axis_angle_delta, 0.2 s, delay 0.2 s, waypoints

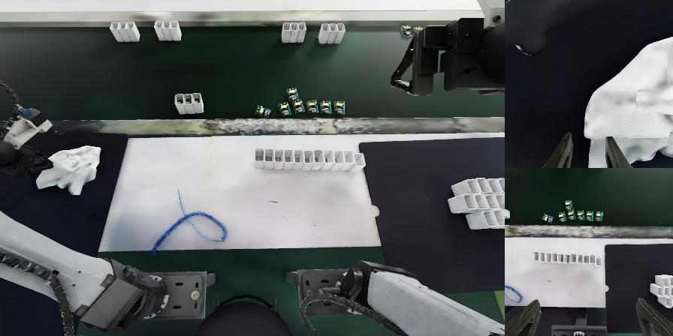R 271 -237 354, 46 3 -89, 2 -100 -2, 93. L 303 520 33, 21 -12 -97, -44 -90 1, 33. Camera 50 4 602, 37 -1 -93, -2 -100 1

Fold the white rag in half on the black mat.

left position: -0.2 0.0 -0.6; rotation: -0.18 0.95 0.27 0.3; gripper: 2.2
